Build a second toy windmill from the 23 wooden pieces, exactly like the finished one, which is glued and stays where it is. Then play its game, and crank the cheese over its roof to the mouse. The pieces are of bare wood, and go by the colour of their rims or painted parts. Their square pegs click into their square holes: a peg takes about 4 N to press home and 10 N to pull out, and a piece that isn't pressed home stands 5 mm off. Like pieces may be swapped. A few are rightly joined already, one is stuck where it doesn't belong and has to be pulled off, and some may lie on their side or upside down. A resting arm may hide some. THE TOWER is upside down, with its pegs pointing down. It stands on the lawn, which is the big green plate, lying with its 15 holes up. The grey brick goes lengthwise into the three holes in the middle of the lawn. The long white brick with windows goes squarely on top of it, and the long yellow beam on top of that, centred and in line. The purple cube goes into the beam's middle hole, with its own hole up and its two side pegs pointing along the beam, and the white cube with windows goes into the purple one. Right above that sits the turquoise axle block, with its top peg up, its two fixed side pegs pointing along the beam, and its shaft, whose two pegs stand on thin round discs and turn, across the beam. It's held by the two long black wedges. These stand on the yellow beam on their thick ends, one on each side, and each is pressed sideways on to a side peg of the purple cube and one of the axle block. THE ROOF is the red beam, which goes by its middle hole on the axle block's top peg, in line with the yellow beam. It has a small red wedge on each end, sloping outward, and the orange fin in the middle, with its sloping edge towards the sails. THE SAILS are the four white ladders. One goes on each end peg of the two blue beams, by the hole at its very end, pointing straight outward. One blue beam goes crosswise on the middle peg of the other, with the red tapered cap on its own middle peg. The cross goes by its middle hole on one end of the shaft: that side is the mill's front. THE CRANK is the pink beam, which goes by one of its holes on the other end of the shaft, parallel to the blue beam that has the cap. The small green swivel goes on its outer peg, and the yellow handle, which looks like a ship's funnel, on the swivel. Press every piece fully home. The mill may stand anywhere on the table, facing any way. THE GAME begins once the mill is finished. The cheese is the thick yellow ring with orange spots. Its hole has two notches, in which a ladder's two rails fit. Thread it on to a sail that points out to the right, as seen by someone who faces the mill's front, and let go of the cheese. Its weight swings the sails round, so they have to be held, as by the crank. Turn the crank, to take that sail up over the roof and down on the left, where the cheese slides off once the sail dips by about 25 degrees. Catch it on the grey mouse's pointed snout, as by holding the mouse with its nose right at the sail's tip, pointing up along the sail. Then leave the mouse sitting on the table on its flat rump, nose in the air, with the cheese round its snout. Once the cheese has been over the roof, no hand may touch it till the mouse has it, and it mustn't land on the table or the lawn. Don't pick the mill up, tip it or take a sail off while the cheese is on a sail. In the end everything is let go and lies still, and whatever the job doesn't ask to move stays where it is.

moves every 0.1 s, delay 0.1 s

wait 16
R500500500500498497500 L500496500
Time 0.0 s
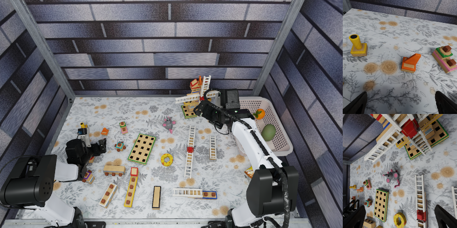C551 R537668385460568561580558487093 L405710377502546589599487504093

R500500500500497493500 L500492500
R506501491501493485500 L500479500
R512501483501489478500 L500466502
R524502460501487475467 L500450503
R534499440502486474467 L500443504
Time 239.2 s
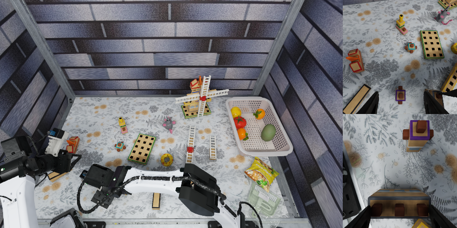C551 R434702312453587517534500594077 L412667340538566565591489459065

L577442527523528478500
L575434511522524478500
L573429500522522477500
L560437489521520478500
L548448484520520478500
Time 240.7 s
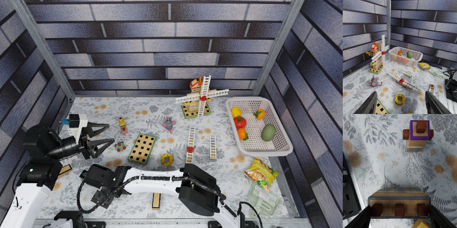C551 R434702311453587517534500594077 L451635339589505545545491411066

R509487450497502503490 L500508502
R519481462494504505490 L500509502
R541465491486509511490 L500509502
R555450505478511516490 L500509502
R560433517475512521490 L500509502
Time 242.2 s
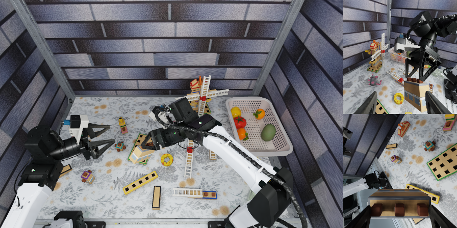C551 R483651345416554501547571553077 L451637339589506545545489411066

R511450527467504526490
R498462509470503525490
R487467498475503523490
R480474490481502520490
R479478487485502517490
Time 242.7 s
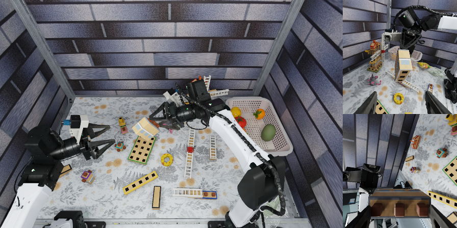C551 R485644356406533497532593518077 L451637339589506545545489411066

R477473484489502517490
R478470484492503518490
R485471487496502514490
R493472490500501511490
R498473494504501508490
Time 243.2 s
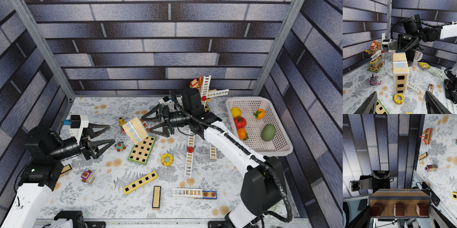C551 R477643354402520497520598501077 L451637339589506545545489412066

R501478492505500506490
R502482491505500504490
R502485490504500503490
R502485490504500503490
R502485490505500503490
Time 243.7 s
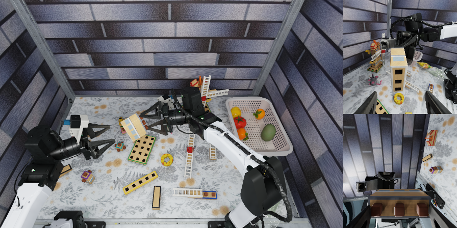C551 R477641354402518498518598501077 L451637339589506545545489412066

R502485490505500503490
R502485490505500503490
R502485490505499503490
R502485490505499503490
R502485490505500503490
R502485490505500503490
R502485490505499503490
R497485489501502506490
R491485488497504509490
R489485487495505512490
R489482489495506513490
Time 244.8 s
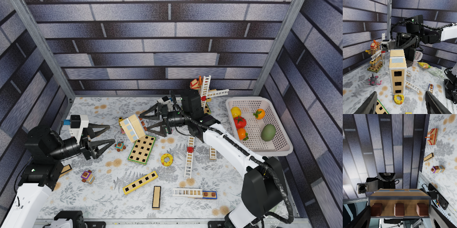C551 R474643353401516499516599494077 L451637339589506545545489412066

R493477493496506513490
R496473494498506513490
R499471494501505511490
R501474493502504510490
R502476492503503508490
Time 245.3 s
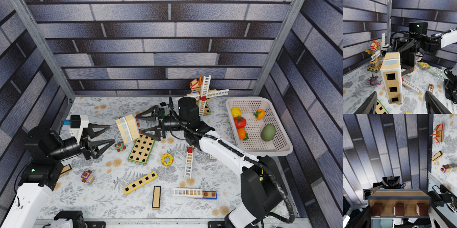C551 R471643353400508504507598483077 L451637339589506545545489412066

R503478491504502506490
R503480490505501505490
R503481490505501505490
R503481490506501505490
R503482490506501504490
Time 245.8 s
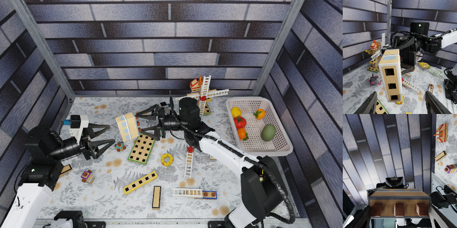C551 R471642353400506505505598482077 L451637339589506545545489412066

R503483490506500504490
R503483490505500504490
R503483490505500504490
R503483490506501504490
R503483490506501504490
R503483490506501504490
R503483490505500504490
R503483490505500504490
R502485492505500503490
R502488493504500503490
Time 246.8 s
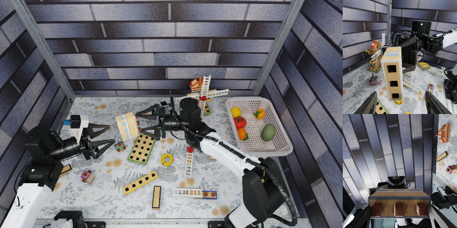C551 R472640353400504506503599484077 L451637339589506545545489412066

R501490494503500502490
R501490494503500502490
R501490494503500502490
R501490494503500502490
R501490494503500502490
R502491495503500502490
R502494497503500502490
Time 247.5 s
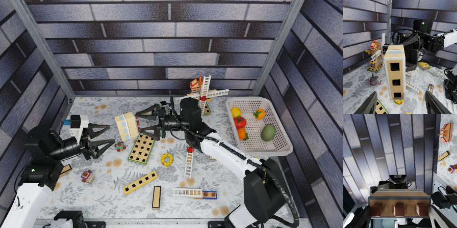C551 R472638351400503505502599486077 L451637339589506545545489412066

R501498499
hold
R500502501
hold
R500502501
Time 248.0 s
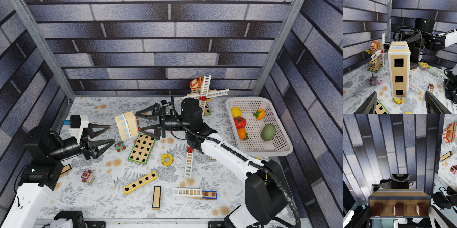C551 R472637351400502505501599487077 L451637339589506545545489412066

R500502501
R500502501
R500502501
R500502501
R500502501
R500502501 L509500505
L517500509
L520498512
L511497513
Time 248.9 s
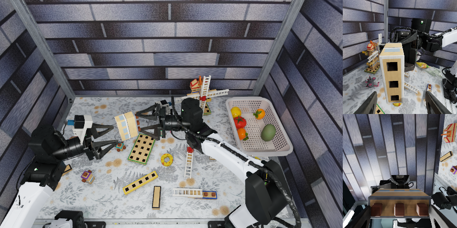C551 R472637351400502505501599488077 L456637339591506541541489410066

L507494513501496499500
L507491511502496498500
L509488508504497498500
L507489508503497499500
L506490509502497499500
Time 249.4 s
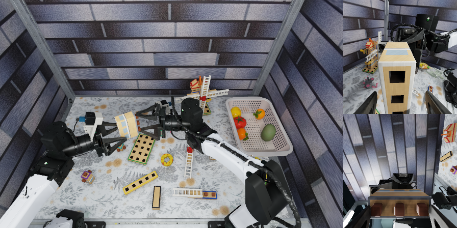C551 R472637351400502505501599488077 L461639343590507543543487411066

L505490508502497499500
L506488508503498498500
L505486506504498498500
L503485505504498498500
L500485504504498499500
